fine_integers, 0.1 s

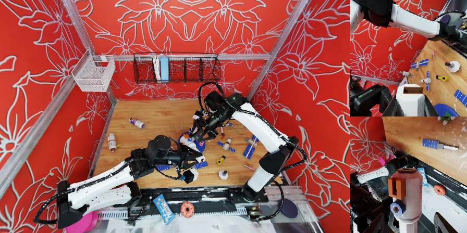R 193 -14 297, -32 68 -66, 4 -68 -73, 65. L 95 -12 300, 8 -97 -25, -44 19 -88, 31. Camera -148 96 863, 64 -2 -77, -3 -100 1
19309,-1415,29652,-23058,-2086,3559,6534,9472,-1178,29990,5896,-22483,17759,3148

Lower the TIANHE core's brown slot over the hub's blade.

18729,147,28352,-23040,-2043,3352,6416,9489,-1176,29988,5906,-22487,17764,0
